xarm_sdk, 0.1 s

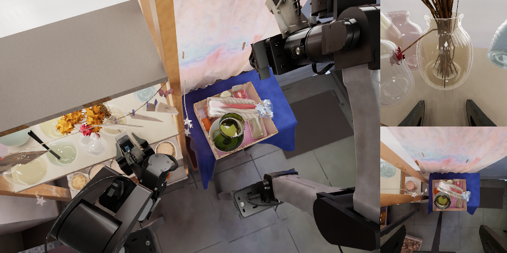R 278 -271 309, 48 0 -88, 2 -100 1, 92. L 294 113 26, 93 24 -29, 25 -97 -2, 54. Camera 70 -3 751, 26 -11 -96, -36 -93 1
right.set_servo_cartesian([278.4, -271.4, 308.5, 179.6, -28.7, 1.1])
right.set_gripper_position(850)
left.set_servo_cartesian([293.8, 113.4, 25.8, -176.6, -73.2, 11.2])
left.set_gripper_position(494)

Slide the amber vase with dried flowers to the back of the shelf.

right.set_servo_cartesian([278.5, -271.4, 308.6, 179.6, -28.7, 1.1])
left.set_servo_cartesian([311.5, 117.7, 25.8, -177.6, -73.2, 12.1])
left.set_gripper_position(505)
